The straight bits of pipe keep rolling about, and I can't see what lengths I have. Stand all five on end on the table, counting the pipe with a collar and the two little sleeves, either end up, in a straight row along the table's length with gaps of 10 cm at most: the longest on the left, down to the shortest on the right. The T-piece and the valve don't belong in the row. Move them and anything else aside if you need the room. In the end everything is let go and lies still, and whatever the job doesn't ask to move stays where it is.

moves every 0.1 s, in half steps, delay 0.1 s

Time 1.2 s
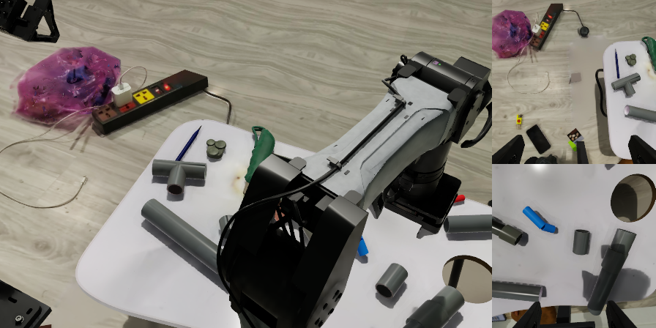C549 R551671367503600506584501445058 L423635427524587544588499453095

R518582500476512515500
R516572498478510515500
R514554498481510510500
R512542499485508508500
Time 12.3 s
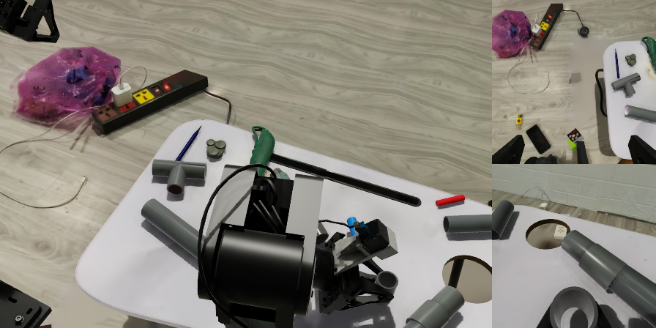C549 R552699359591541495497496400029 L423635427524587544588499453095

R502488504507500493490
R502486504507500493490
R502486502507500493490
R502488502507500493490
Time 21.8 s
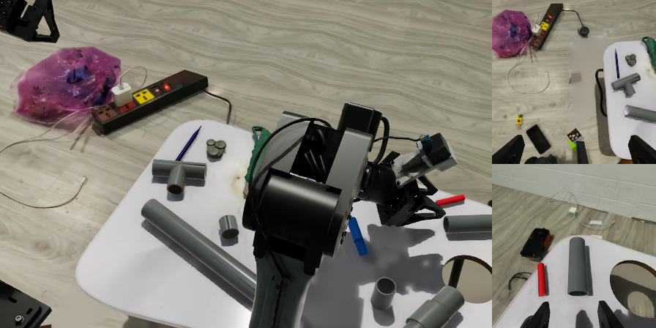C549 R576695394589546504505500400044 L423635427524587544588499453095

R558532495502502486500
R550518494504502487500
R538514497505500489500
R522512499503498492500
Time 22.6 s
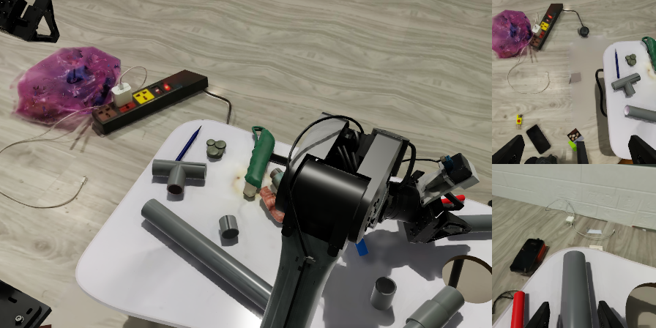C549 R589703393592538502503499400044 L423635427524587544588499453095

R506518497502498498500
R506516499
R506516499
R504512498
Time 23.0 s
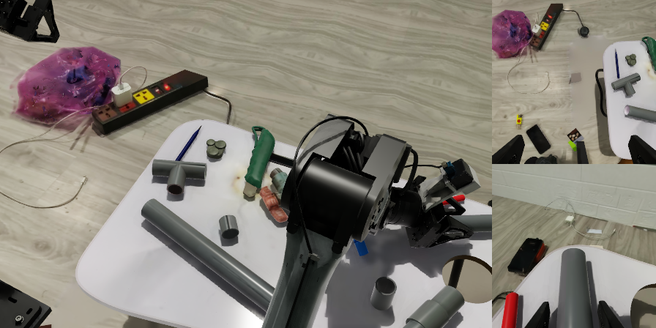C549 R590706393593537502503499400044 L423635427524587544588499453095

R500508498
R498504498
R498504498
R498504498
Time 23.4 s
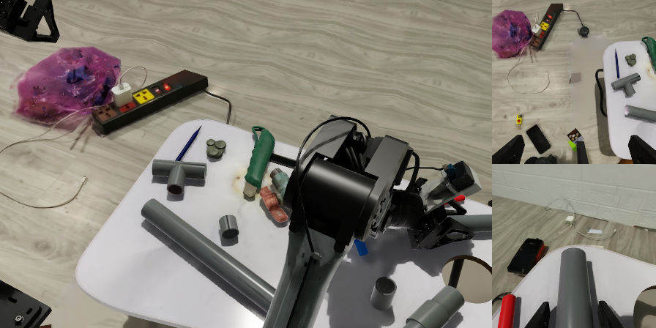C549 R591707393593537503503500400044 L423635427524587544588499453095

R496506497
R496506497
R496506497
R496506497
R498506496
R496506497
R496508497
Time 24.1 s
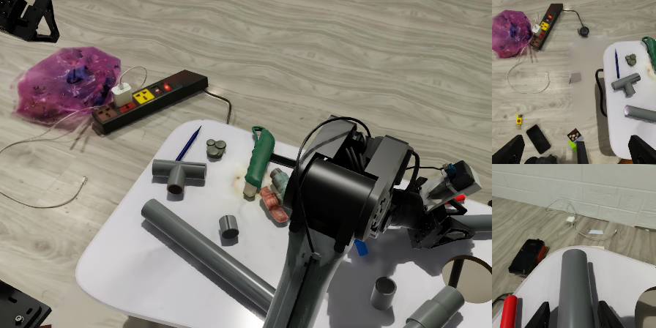C549 R591707393593537503503500400044 L423635427524587544588499453095

R496506497
R496508497500500500460
R495506495500500500460
R495506495500500500474
R495506495498500500474
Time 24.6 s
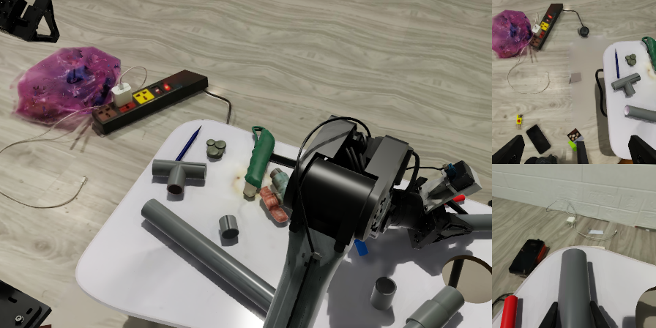C549 R591707393593537503503500400027 L423635427524587544588499453095

R495506495498500500473
R490492485499500510490
R485480474499500520490
R471464463496502535490
R460454455498504547490
R448450456500508552490
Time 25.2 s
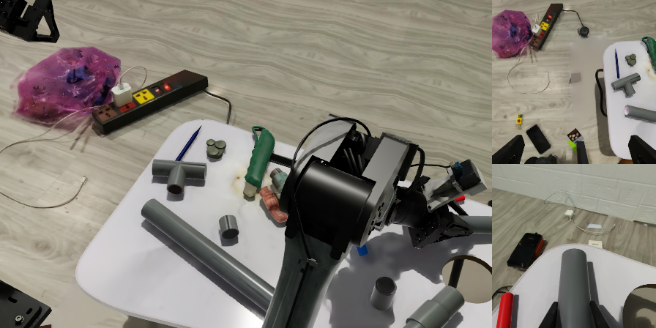C549 R589704391589545503503499400027 L423635427524587544588499453095

R443454461501512554490
R435464460501514556490
R426474453497516559490
R421476449498518561490
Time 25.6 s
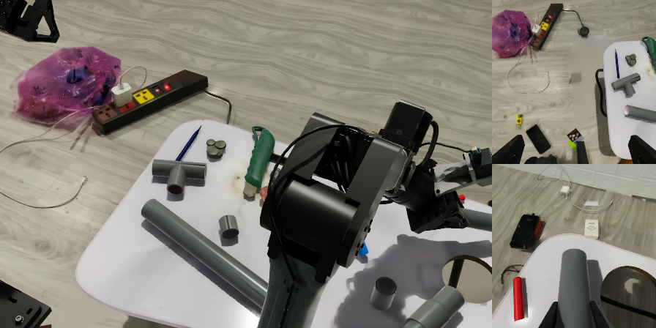C549 R584696388576565501500502400027 L423635427524587544588499453095

R419470450499520559490
R415466452501522558490
R413464452503522556490
R412462455505524556490
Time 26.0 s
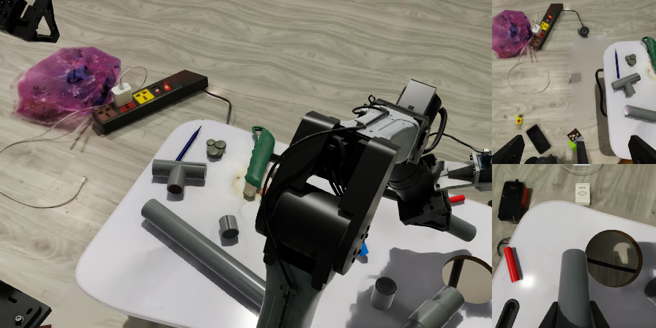C549 R575693385555583496492501400027 L423635427524587544588499453095

R409462453505524556490
R408462455507524556490
R406462457509524553490
R404462458511524553490
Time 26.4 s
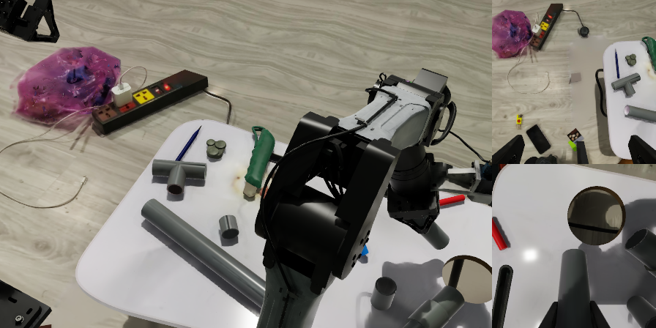C549 R565690381532595495482501402027 L423635427524587544588499453095

R402462460511526553490
R403462462513526553490
R403464464514526551490
R403468462516528550490
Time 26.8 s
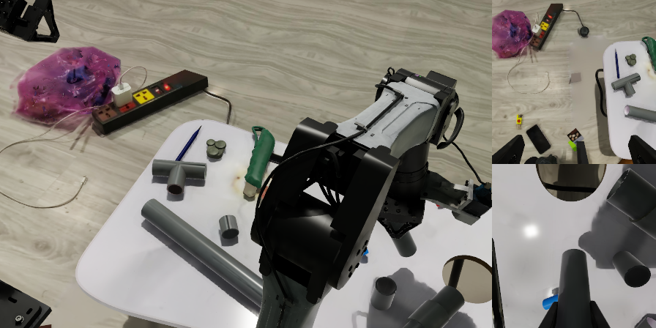C549 R554688377508600499471502404027 L423635427524587544588499453095

R400478458516528550490
R419486464509520539490
R425492467508518535490
R432496470508518531490
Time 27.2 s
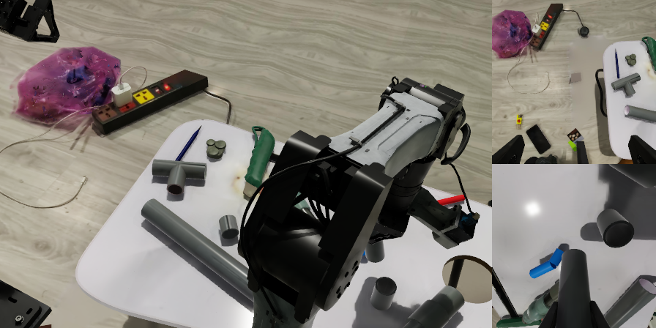C549 R544686374489599508460503408027 L423635427524587544588499453095

R435498466510518531490
R448492474509516523490
R458494483508512519490
R464498484506510515490
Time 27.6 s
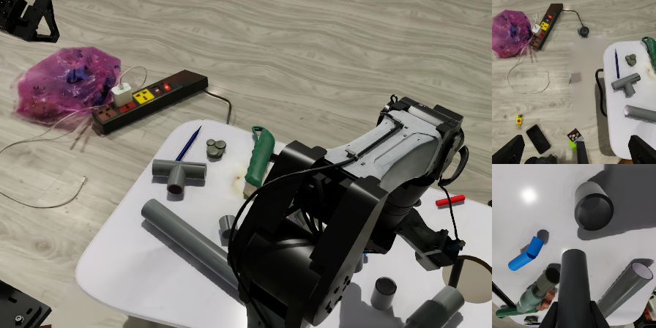C549 R538687370478597513454501411027 L423635427524587544588499453095

R466502482506510513490
R469502482504510514490
R472500483505510511490
R472500483505508511490
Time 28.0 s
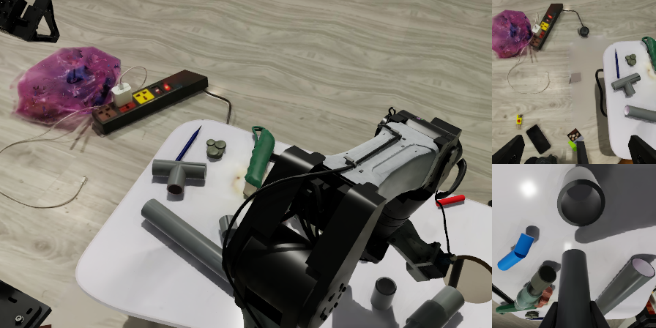C549 R535689369474595516450501413027 L423635427524587544588499453095

R472498483503508510490
R476494487501506508490
R478490489501504508490
R480490488501504506490
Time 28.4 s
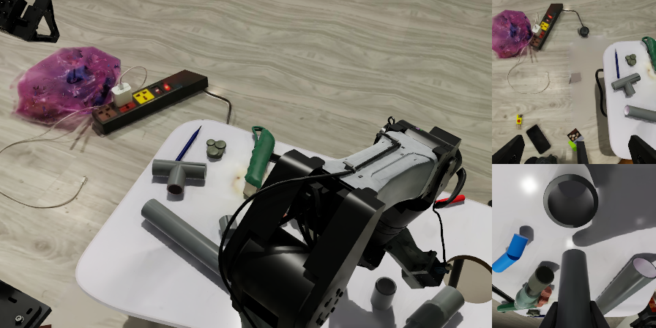C549 R534691369472594519449502414027 L423635427524587544588499453095

R480490486499504506490
R480490484499504506490
R480490484499504506490
R480490484499504506490
R480490484497502506490
R480490484497502506490
R480490484497502506490
R480490484497502506490
R480490484497502506490
R480488484497502506490
R475502481497502506490
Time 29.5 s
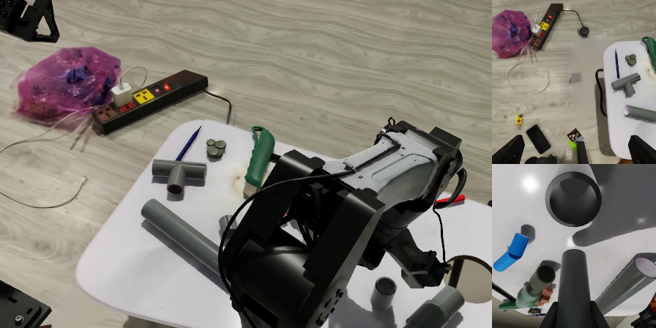C549 R534691369472594520448503414027 L423635427524587544588499453095

R473512479497502504490
R473522479
R482518488
R492514497
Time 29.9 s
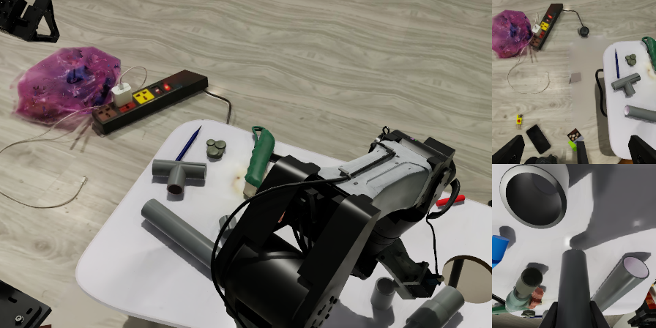C549 R531693366470594518448499415027 L423635427524587544588499453095

R496512500
R496514500
R494512501
R494514499
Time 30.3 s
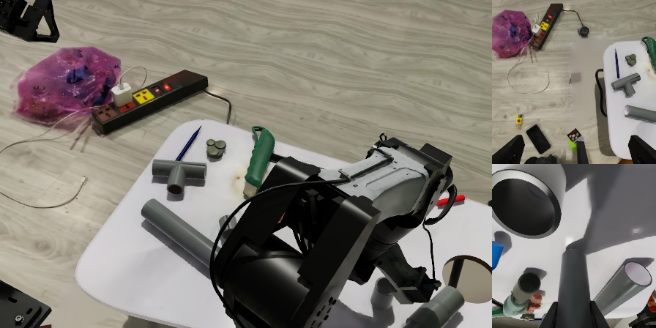C549 R531695366470594519447500415027 L423635427524587544588499453095

R494516499
R494512499
R494508499
R494506499
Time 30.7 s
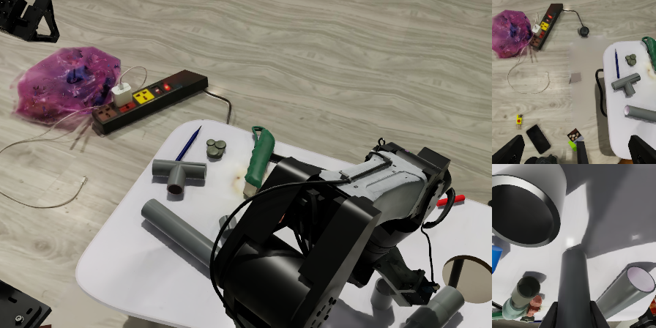C549 R531696366471594520447501415027 L423635427524587544588499453095

R492506497
R492506497
R492506497
R492506497
R492506497
R492506497
R491506495
R492504497
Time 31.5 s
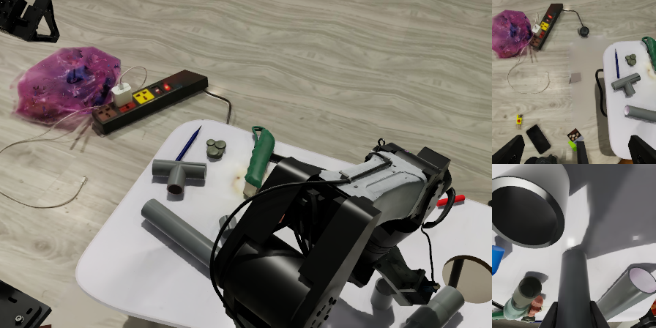C549 R531697366471594520447502415027 L423635427524587544588499453095

R494504497
R494504499
R494504497
R494504497
R494504497
R494504497
R494504497
R494502497
R496502497
R496502497
R496502497
R504502503498500502529
R511500509498500502529
R511500509498500502524
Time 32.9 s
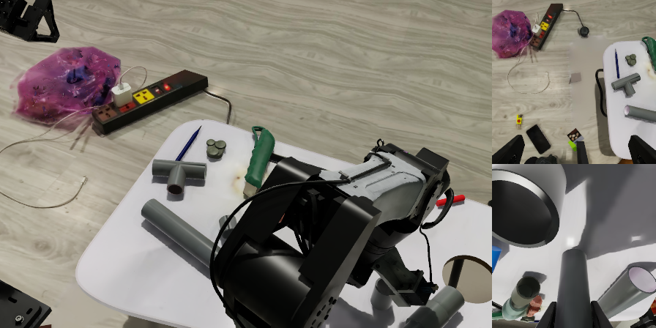C549 R530697366470593519447501415042 L423635427524587544588499453095

R513494508
R522486499501490496500
R533482490499480494500
R548478478499466492500
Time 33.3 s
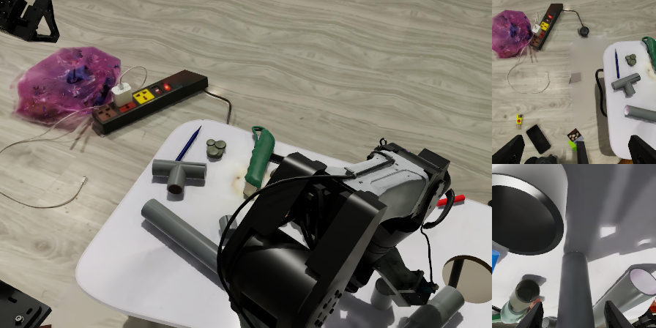C549 R531697366469593518448500414055 L423635427524587544588499453095

R559478469497456490500
R560480462495446489500
R559482458493440489500
R558486461493438489500
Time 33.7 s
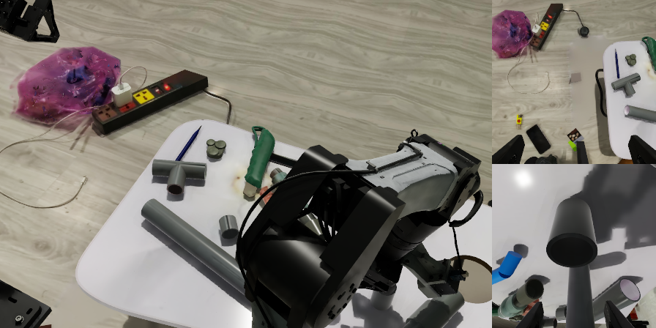C549 R539694364470594514464502407055 L423635427524587544588499453095

R560486460493436489500
R558488463493436489500
R558488465495436489500
R559488469495436489528
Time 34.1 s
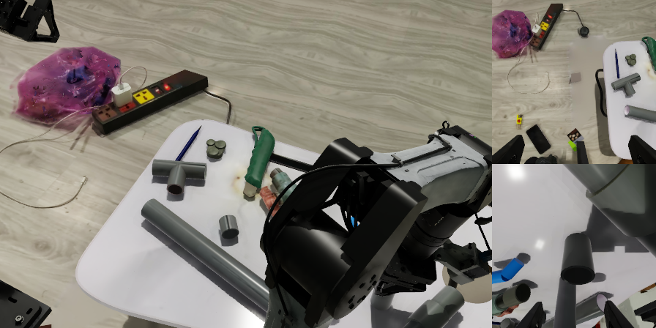C549 R548693360472596505491502400055 L423635427524587544588499453095

R561488470495436491528
R561490474497436490514
R561490474497436490500
R559490474497436490500
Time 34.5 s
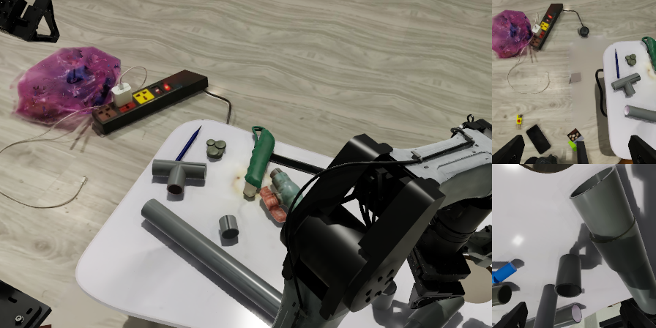C549 R556692358477597498519503402082 L423635427524587544588499453095

R556490477497440490500
R544492480497454492500
R538492483497458494500
R536492485497462494500
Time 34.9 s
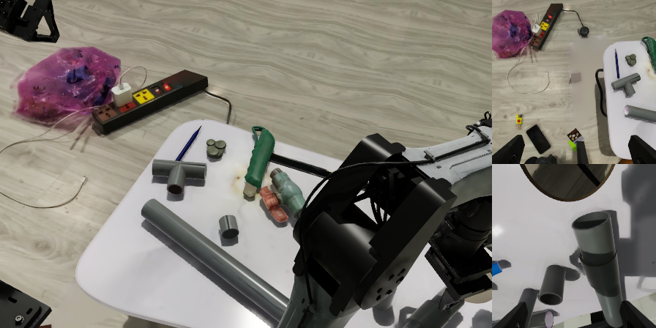C549 R563692357482598494543502410082 L423635427524587544588499453095

R537492487497464494500
R535492488498468496500
R533496488498470496500
R533498488498472496500
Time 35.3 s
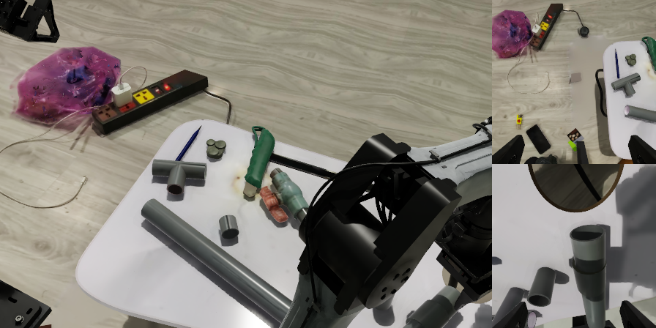C549 R566691356485599492556502417082 L423635427524587544588499453095

R531500488498472496500
R529498492498478496500
R525498493498484496500
R521496493500490496500
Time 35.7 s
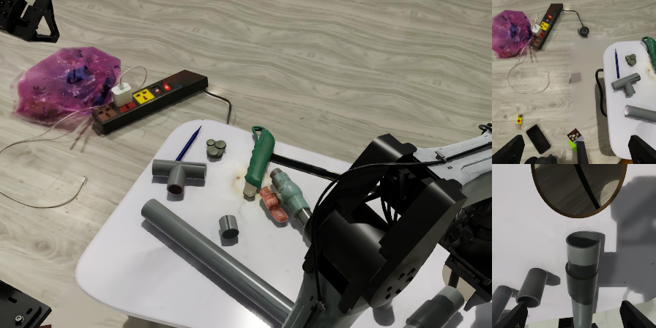C549 R568692355487599490565501424082 L423635427524587544588499453095

R517496494500494496500
R517496494498496496500
R516496496
R518496496
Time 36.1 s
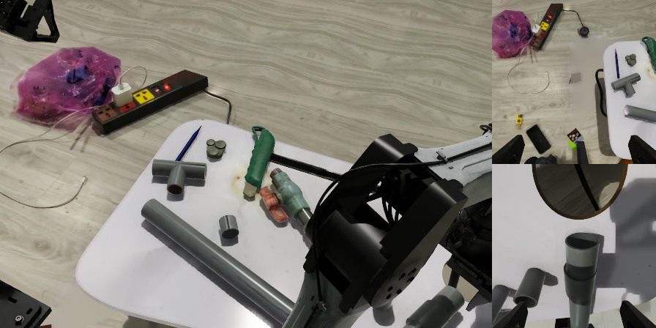C549 R569692355487599490566501425082 L423635427524587544588499453095

R516496496
R516496496
R516496496
R516496496
R516496496
R514496496
R509498495
R503500496
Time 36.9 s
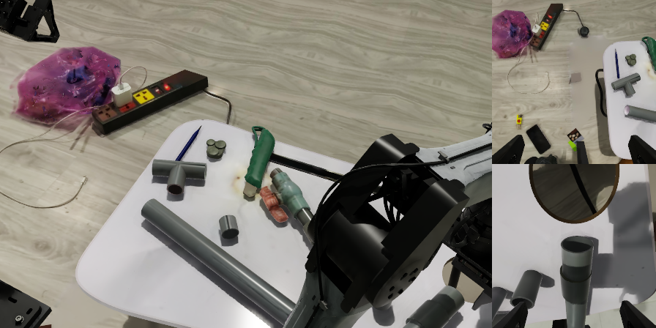C549 R571691355489599490567500426082 L423635427524587544588499453095

hold
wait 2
R498526496497500504500
R498546496495500507500
R497560494493502509500
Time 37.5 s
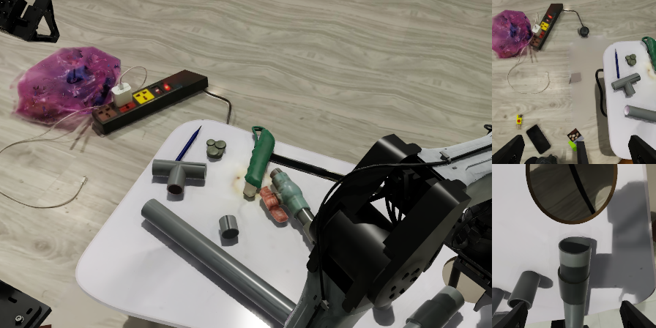C549 R571692355488599489568500426082 L423635427524587544588499453095

R495558495493502509500
R495550495495502505500
R498540496
R496536497498502502500
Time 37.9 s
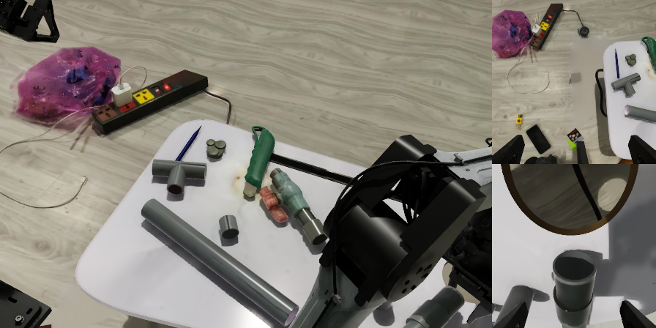C549 R571700354484598485567500426082 L423635427524587544588499453095

R498532498
R496530499
R496528497
R493528495498502502500
